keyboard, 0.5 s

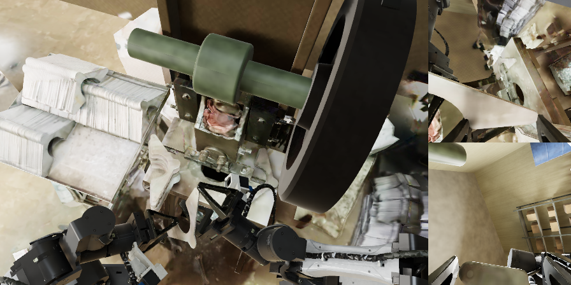R -36 597 175, -80 -31 51, -43 89 -13, 88. L -98 707 137, 81 50 30, -44 86 -24, 66. Camera 895, 1 90 45, 100 -1 0

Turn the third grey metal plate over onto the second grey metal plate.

R> r6 s3 i1 e1 l1 L> d1 s2 e1 x11
